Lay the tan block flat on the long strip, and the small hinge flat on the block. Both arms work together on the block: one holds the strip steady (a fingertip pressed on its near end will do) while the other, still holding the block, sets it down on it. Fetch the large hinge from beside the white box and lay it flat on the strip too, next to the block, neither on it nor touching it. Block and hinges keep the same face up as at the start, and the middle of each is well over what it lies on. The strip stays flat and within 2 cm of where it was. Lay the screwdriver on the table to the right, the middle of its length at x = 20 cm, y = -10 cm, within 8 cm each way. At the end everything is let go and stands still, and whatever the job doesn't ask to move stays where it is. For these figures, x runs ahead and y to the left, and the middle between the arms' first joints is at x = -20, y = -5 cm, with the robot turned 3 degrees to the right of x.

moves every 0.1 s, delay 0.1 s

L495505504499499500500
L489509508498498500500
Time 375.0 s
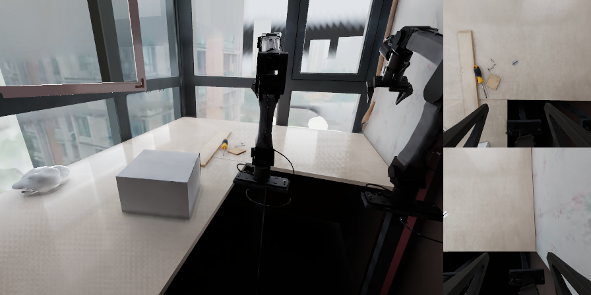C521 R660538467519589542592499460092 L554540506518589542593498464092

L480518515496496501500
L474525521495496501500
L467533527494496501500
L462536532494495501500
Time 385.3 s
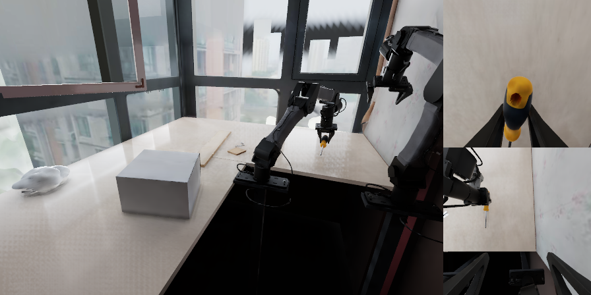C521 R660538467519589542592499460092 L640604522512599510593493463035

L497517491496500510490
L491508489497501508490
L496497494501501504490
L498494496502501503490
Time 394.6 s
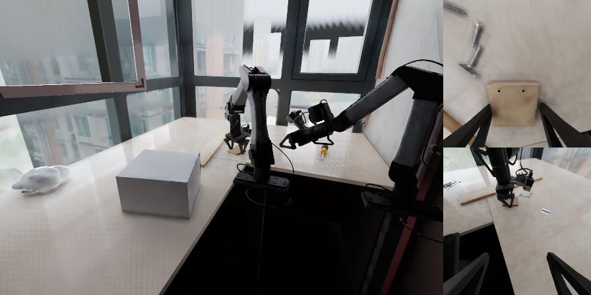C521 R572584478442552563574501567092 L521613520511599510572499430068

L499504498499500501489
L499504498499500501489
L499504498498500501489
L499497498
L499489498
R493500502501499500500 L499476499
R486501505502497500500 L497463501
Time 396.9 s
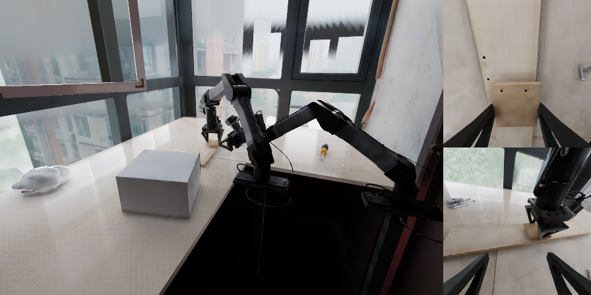C521 R500592507420528553550482585092 L489607538508599513596496471068

R480521511498500496500 L495490500500497503490
R484519510498501496500 L495490499500497503490
R489519507498501497500 L496490500500497503490
R492518505499501497500 L497490500500498502490
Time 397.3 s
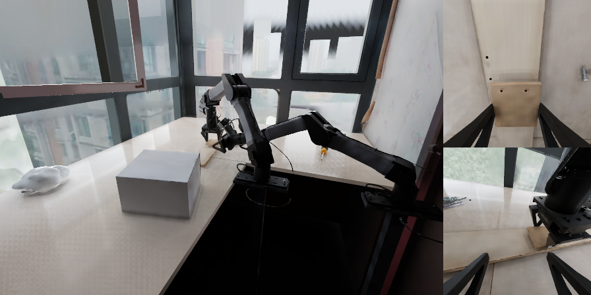C521 R494596511420529552549482585092 L488607538506599512596497473068

R495518504499501497500 L498490501
R496516504 L499490501
R498512503 L499491501
R500508502 L500492501
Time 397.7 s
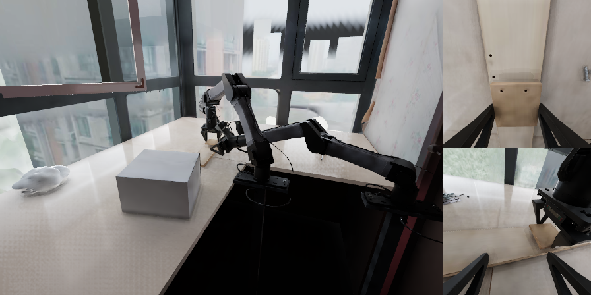C521 R492600511420531552549482585092 L487606538505599512597498474068

R500505502 L501493500
R500502502 L500494501
R500501502 L500496501
R500502502 L500496501
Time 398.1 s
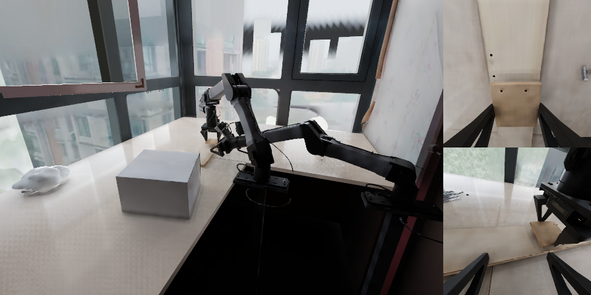C521 R492601511421532552549482586092 L487605538505599512597498474068

R500502502 L500496501
R500502502 L500496501
R501502501 L500497501
hold
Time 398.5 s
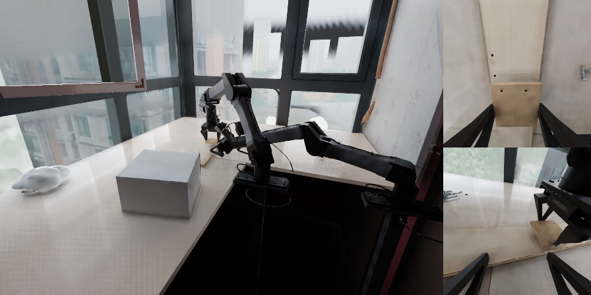C521 R492602512421532553549482585092 L487604538505599512597499474068

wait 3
R500505500
R500511500
R500519500
R500526500
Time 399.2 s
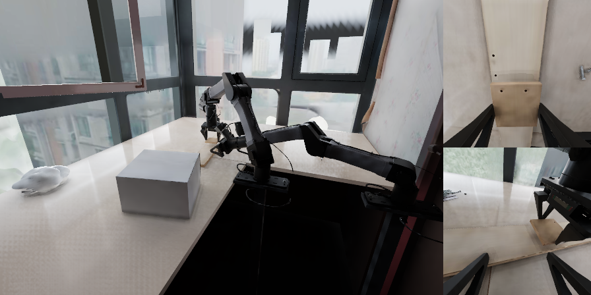C521 R492603512421532553550482585092 L487604538505599513597499474068

R500525500
R499519500
R500519500
R501519499
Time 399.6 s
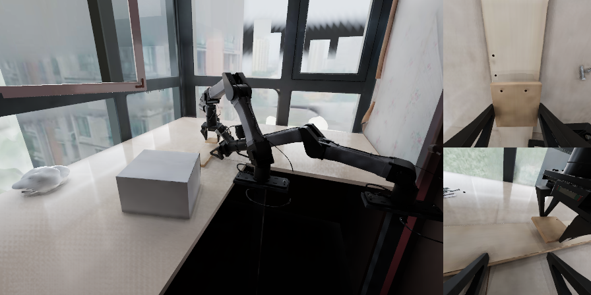C521 R492605512421529553550481585092 L487604538505599513597499474068

R502519499 L500505500
R502519498498500497500 L500510500
R502519498498500497500 L499515500499500500490
R502520498498500497500 L499521500498500500490
R502519498498500497500 L500523499
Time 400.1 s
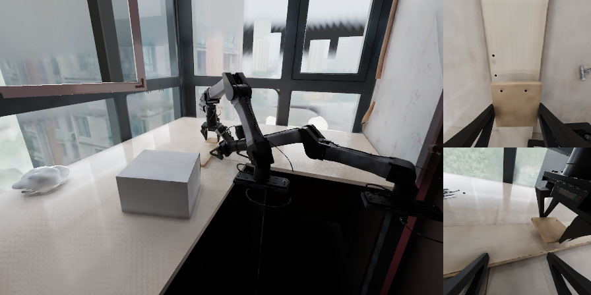C521 R492605512421529554550481584092 L487604538504599513597499474068

R502519498498500497500 L500526498496500500490
R502519498497500497500 L501526497496500500490
R502518498497500496500 L501525496496500499490
R503518498497500496500 L502525495495500499490
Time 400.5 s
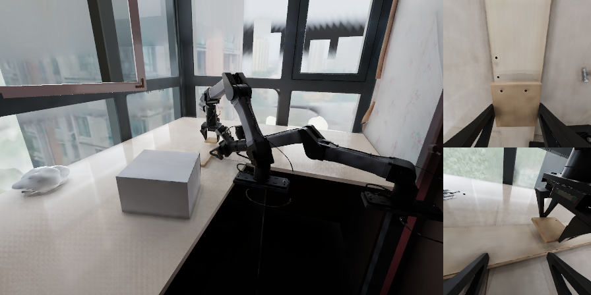C521 R491605512420527554551481584092 L487605539503599514597500474068

R503518498497500496500 L502524495495500499490
R503518498497500496500 L502524495495500499490
R503518498497500496500 L502524495495500499490
R503518498497500496500 L502522495495500499490
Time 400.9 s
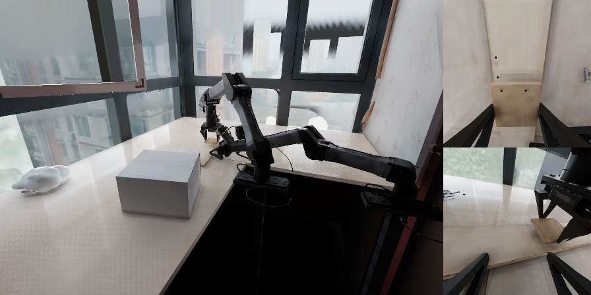C521 R491605512420527554551481584092 L487606539503599513597500474068

R503518498497500496500 L501516496497500499490
R503517498497500496500 L500507498
R502515498497500496500 L500504499
R502515498497500496500 L501504499
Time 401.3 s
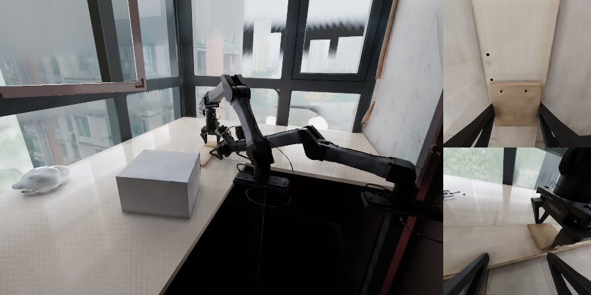C521 R491605512420527554551481584092 L487609538504599511597499475068

R502515498497500497500 L500504499
R502515498497500496500 L500503499
R502515498497500496500 L500503499
R503515498498500496500 L501503500
R503515498498500496500 L501503500
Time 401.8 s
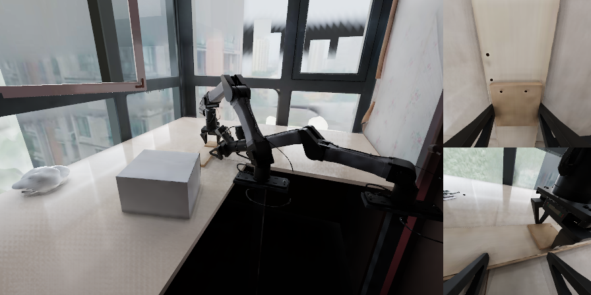C521 R491605512420526554551481584092 L487610538504599511597499475068

R503515498497500496500 L501503499
R503515498497500496500 L500503499
R503515498497500496500 L500503499
R503515498497500496500 L500501499
R503515498497500496500 L500499499
R503515498497500496500 L500499499499500500517
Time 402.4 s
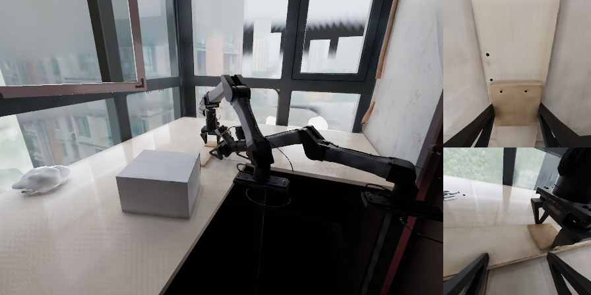C521 R491605512420526554551481584092 L487610538504599511597499475068

R503515498497500496500 L500498499499500500517
R502515498497500496500 L501497499499500500513
R503515498497500496500 L505497499
R503500497497500496500 L505489499
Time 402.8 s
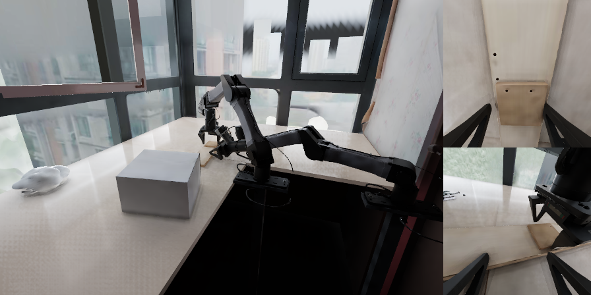C521 R491605512420526554551481584092 L485609538502599512597501475083

R503486497497500496500 L505481499
R504478497497500496500 L504465498
R504471497498499496500 L503450499
R505465496499499497500 L487442491500496499500
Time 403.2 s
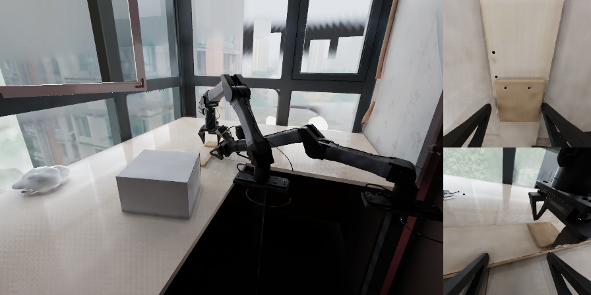C521 R492605512421529554551482584092 L485605538503599511597500475083

R505459496 L474443479500492499500
R507455496 L456455462498486498500
R507450497503499502500 L441465450498481498500
R507439498505499506500 L436472444498480498500
